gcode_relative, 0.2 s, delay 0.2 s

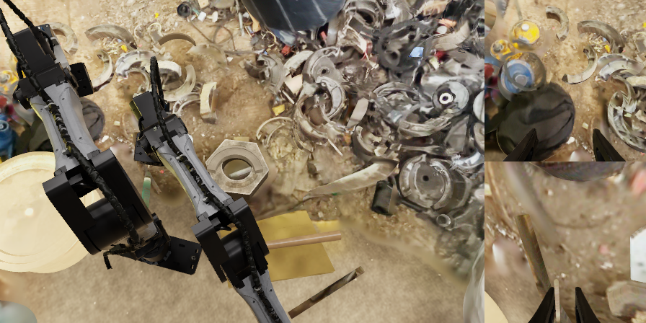R 153 360 21, -9 38 -92, 60 -72 -36, 22. L 135 549 178, 29 55 -79, 86 -50 -3, 56. Camera -5 -50 928, 29 24 -93, 64 -77 0

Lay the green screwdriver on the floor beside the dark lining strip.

T1 G91 G1 X-0.1 Y-0.5 Z-0.1 A0.0 B0.0 C0.0 S22.3
T2 G91 G1 X0.0 Y0.0 Z0.0 A0.0 B0.0 C0.0 S56.0
